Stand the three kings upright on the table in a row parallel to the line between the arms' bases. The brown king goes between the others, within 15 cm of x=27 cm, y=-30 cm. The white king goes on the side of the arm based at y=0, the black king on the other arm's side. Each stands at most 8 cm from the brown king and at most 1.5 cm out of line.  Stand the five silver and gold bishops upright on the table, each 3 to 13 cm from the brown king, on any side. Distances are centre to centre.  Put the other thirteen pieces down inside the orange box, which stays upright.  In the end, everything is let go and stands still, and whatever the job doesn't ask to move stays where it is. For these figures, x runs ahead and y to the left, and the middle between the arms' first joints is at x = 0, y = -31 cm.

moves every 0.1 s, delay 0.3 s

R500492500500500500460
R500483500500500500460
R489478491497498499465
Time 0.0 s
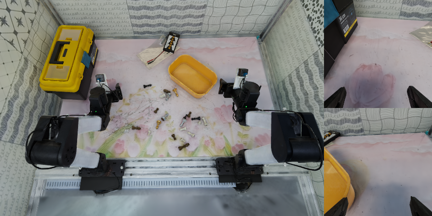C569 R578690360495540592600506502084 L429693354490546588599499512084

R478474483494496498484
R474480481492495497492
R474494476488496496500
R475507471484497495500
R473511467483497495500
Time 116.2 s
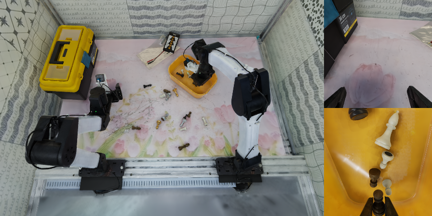C569 R543703361501600501574499567015 L429693354490546588599499512084

R498504502
R498503502
R498503501
R499503501499500502514
R499503501499500502512
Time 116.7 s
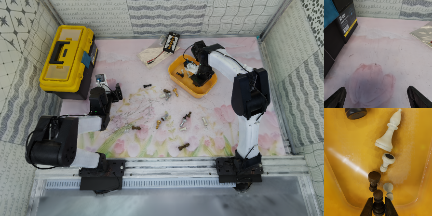C569 R543705361501600501574499567015 L429693354490546588599499512084

R499503501499500502510
R499503501
R499503500
R499503500
R499502500
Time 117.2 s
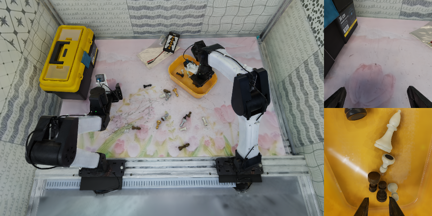C569 R543705362501600501574499567026 L429693354490546588599499512084

R499502500
R499502500
R499502501
R499502500
R499502500
R499501500
R499501500
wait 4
R498501500
R497500500
R497499500
R498498501
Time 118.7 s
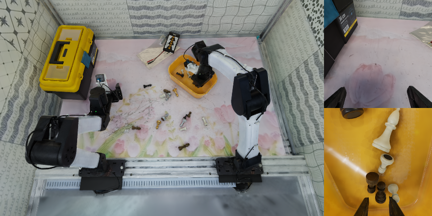C569 R544706362501600501574499567026 L429693354490546588599499512084

R498498501
R498498501
R498498501
R498498501
R498498501
R498498501
R499498501
R499498501
hold
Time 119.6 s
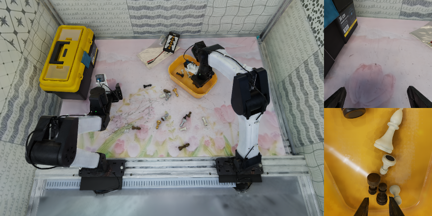C569 R543706361500600500574500567026 L429693354490546588599499512084

hold
R500491500
R500483500
R497464499500498500500
R494448498500496500500
R480447492500489500500
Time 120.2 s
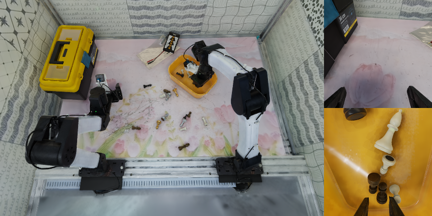C569 R543704362500600500574500567026 L429693354490546588599499512084

R469454484499481500500
R459472474497475499509
R456484472496473498509
R471493480497480498505
R472500484497481498500
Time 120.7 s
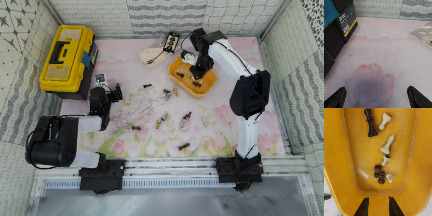C569 R535687362498600503564499577030 L429693354490546588599499512084

R469503485498479499500
R476502489499483499500
R469502487499480499500
R465500486499478499500
R472500490500483500500
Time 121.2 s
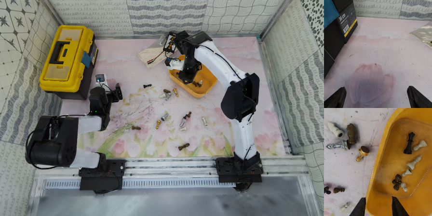C569 R522686356499600500541500591035 L429693354490546588599499512084

R469502486499481499500
R468503484499479499500
R474503489499483499500
R470507485499481499500
R468509485499479498500
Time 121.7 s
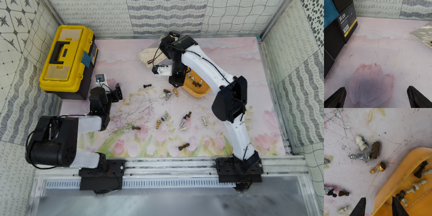C569 R509686353498600500519500598035 L429693354490546588599499512084

R474508488499483499500
R475514487499483498500
R482517487499485498500
R482518490499486499500
R486513493500490499500
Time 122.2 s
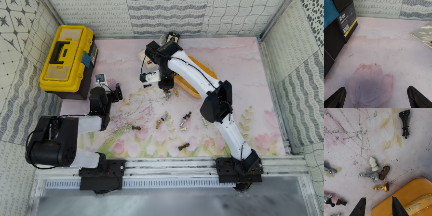C569 R497690349498600500497500600035 L429693354490546588599499512084

R489515495500493499500
R491514498501495500500
R492514499502496501500
R494515497501497500500
R494512497501497500500
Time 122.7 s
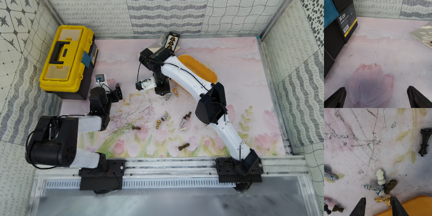C569 R493695347499600498485502599035 L429693354490546588599499512084

R492503498502497501500
R493504498502498501500
R495507496
R496510496
R496505496
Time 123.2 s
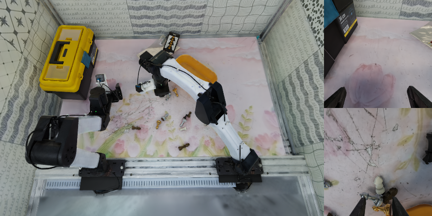C569 R492699348499600498484502599035 L429693354490546588599499512084

R495500498
R496498497
R496498497
R497497496
R497496496
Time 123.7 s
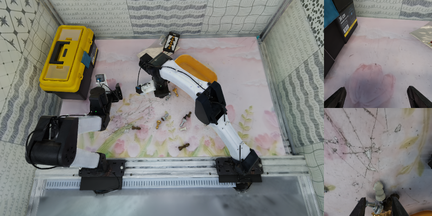C569 R492703347500600498484502599035 L429693354490546588599499512084

R497496496
R497496496
R497496496
R497496496
R497495497
R498495498
R498495498
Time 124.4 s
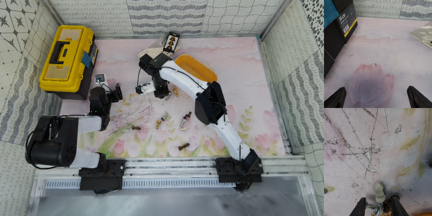C569 R492703347500600497483502599035 L429693354490546588599499512084

R498495498
R498494498
R498494498
R499494499
R499494499
R499494500
R499494500
R499493500
R499494500
R499493500
R499494500
R499493500
R500500500501503501500
R501505501501507501500
R501508501502509501500
R500504504503510502500
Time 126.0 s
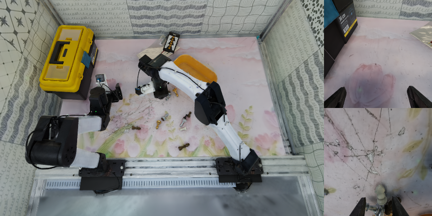C569 R492704346500600497483503598035 L429693354490546588599499512084

R498497506503508502500
R497492507504505503500
R497493507504504503500
R497497506503503503500
R499497505503503502500
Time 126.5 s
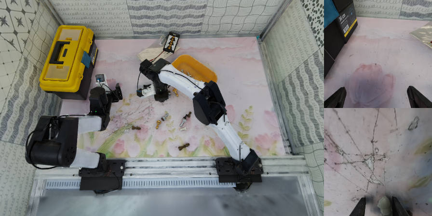C569 R493710345502600496490504599035 L429693354490546588599499512084

R499498504503502502500
R500500504502502501500
R500500504502502501500
R500500504
R500500504
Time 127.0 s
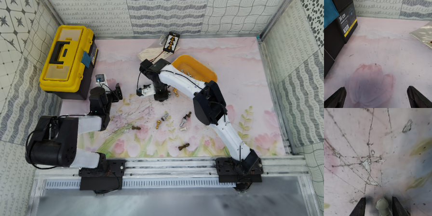C569 R492710346500600497491503600035 L429693354490546588599499512084

R500500503
R500500503
R500500503
R500500503
R501499502
R502500502
R502499501
R502499501
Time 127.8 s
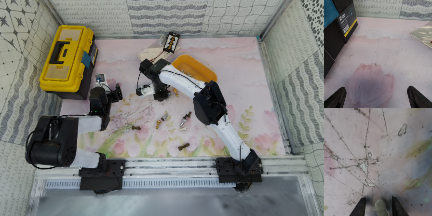C569 R492710346499600498491502600035 L429693354490546588599499512084

R502499501
R502499501
R502499501
R502499501
R502500501
R502500501
R502500501
R502499501
R502499501
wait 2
R501500500500500500465
R501500500500500500466
R502499499500500500486
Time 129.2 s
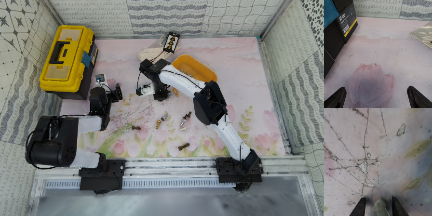C569 R492710346499600498492501600035 L429693354490546588599499512084

R501499499500500500486
R501499499500500499486
R501499499
R502499499
R502499499
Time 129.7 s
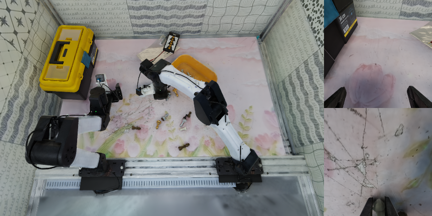C569 R492710347499600499492500600015 L429693354490546588599499512084

R502499499
R502499499
R502499499
hold
R501499499
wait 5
R499499501
R498499502
R498499502
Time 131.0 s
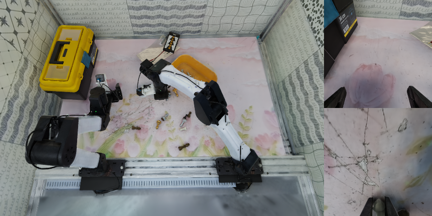C569 R493710346500600499492501600015 L429693354490546588599499512084

R498499502
R498500502
R498499502
R498499502
R498500502
R497500502
R497499502
R497499502
R498499502
R498492502
R498485502
R500468504501501502490
R503453505501502502490
R517446510501506502490
R531445514501510502490
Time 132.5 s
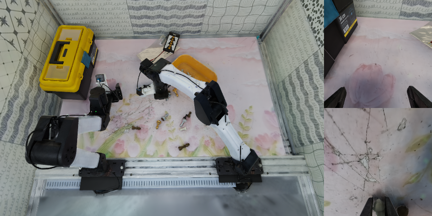C569 R492707347500600499492501600015 L429693354490546588599499512084

R543459517501514501490
R545465519502515502490
R539471519504514504490
R536480518504513504490
R535487521505513504490
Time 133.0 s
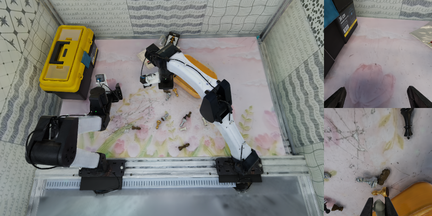C569 R502690353498600501505499600015 L429693354490546588599499512084

R533490524506514505490
R533492526508514506490
R533493527509514506490
R531493528509514506490
R529499529509513506490
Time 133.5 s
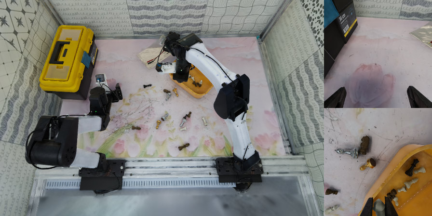C569 R519687360498600503524498597015 L429693354490546588599499512084

R529506529509513506490
R527510525508512506490
R518514522508509506490
R508515519509506506490
R501513516508503506490
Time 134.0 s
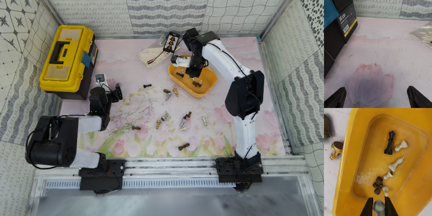C569 R535692367497600507541495591015 L429693354490546588599499512084

R498507514508502505490
R495503514508501505490
R496504511507501505490
R497505509505501504490
R497504508505501504490
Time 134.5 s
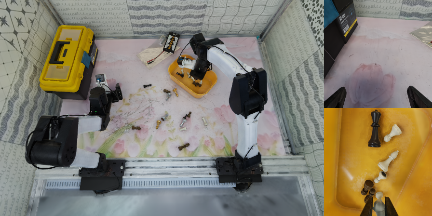C569 R538700370496599510546493588015 L429693354490546588599499512084

R497503509505500504490
R497503507504500504490
R497503506503500503490
R497504506503500503490
R497505505503500503490
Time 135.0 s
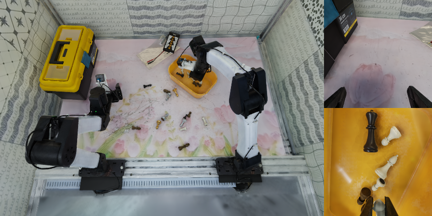C569 R538703371495599512547491588015 L429693354490546588599499512084

R498505504502500503490
R498504504502500503490
R497502504502500503490
R498502504502500503490
R498502503502500503514
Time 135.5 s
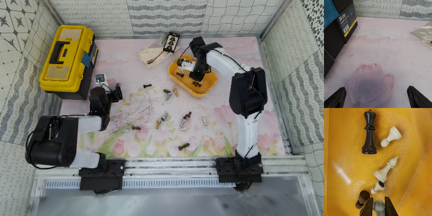C569 R538704371495599513547491588015 L429693354490546588599499512084

R498502503502500503512
R498501503502500503510
R498500504502500503500
R498500504502500503500
R498500504502500503500
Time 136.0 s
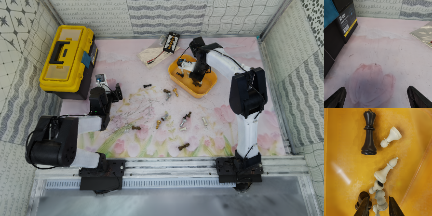C569 R538705371495599513547490588026 L429693354490546588599499512084

R498500504502500503500
R498500504502500503500
R498499503
R498499502
R498498501
R498497501
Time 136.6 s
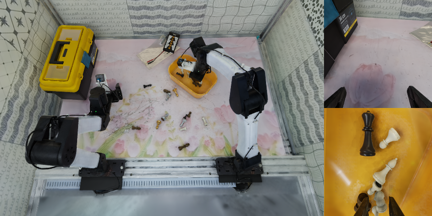C569 R538705372494599514547491588026 L429693354490546588599499512084

R499497501
R499497501
R499497501
R499497501
R499497501
R499497501
R499497500
R500497500
R500497500
R500497500
R500497500
R500497500
R500497500
R500497501
R499497501
R500498501
hold
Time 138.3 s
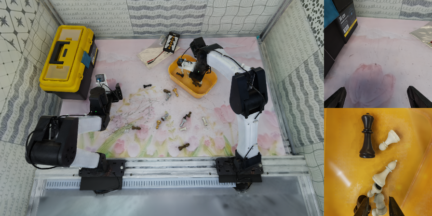C569 R538705372493599515547491588026 L429693354490546588599499512084

hold
R500491500
R500483500
R494464498
R488447497500500499500
R476449492500499498500
R467461483498499497500
R461478473495498494500
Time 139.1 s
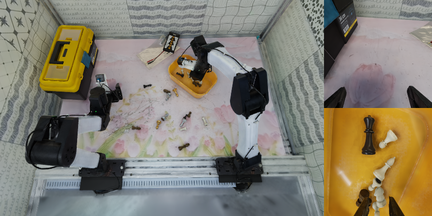C569 R537698373492599515547490587026 L429693354490546588599499512084

R472492476494500494500
R474499479494501493500
R474507480493502492500
R469509480493501491500
R473513482494501492500
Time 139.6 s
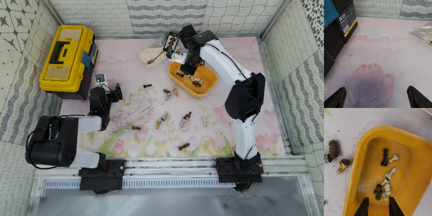C569 R522683367491598517543489589026 L429693354490546588599499512084

R472518479493501491500
R473522480493501491500
R468524482494501490500
R475524483494501491500
R481532482494501491500
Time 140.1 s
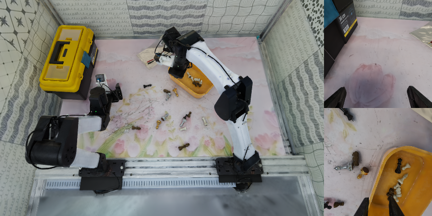C569 R510680362494599514542490590026 L429693354490546588599499512084

R489537484495502491500
R490540487496502492500
R492538492496501492500
R492537496498501494500
R494536498499500495500
